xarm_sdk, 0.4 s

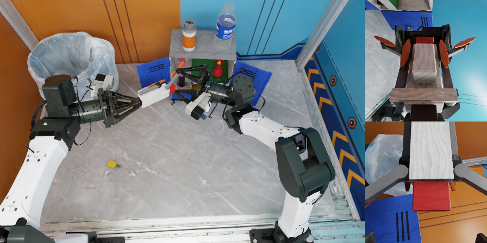R 446 3 279, 28 95 14, 8 -17 98, 92. L 353 132 311, 26 -95 -17, 5 -17 98, 22. Camera 2 18 860, 47 -3 -88, -5 -100 0
right.set_servo_cartesian([446.0, 3.4, 278.6, 81.8, -7.0, 164.7])
right.set_gripper_position(836)
left.set_servo_cartesian([353.3, 132.1, 311.0, 100.0, 0.4, 15.6])
left.set_gripper_position(200)

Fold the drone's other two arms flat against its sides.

right.set_servo_cartesian([434.0, 11.7, 284.6, 81.2, -6.2, 164.7])
right.set_gripper_position(850)
left.set_servo_cartesian([353.4, 132.1, 311.0, 100.0, 0.4, 15.6])
left.set_gripper_position(0)
